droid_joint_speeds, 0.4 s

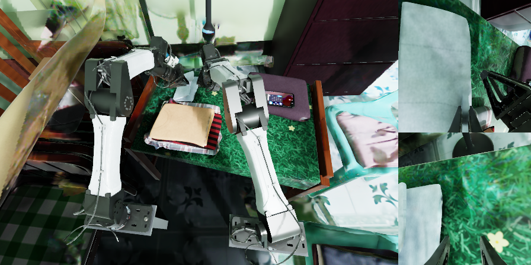R joints 21 157 131 -33 0 31, 596 3 43, 49 18 -85, -11 -96 -26, 38. L joints -4 146 118 -38 31 -23, 564 96 83, 31 -54 -79, 12 -80 59, 9. Camera -17 -60 686, 48 10 -87, 11 -99 -5

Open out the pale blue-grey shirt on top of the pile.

[0.00, 0.05, 0.08, -0.04, -0.01, 0.00, 0.59, -0.01, -0.01, 0.00, 0.01, 0.00, -0.01, 1.00]
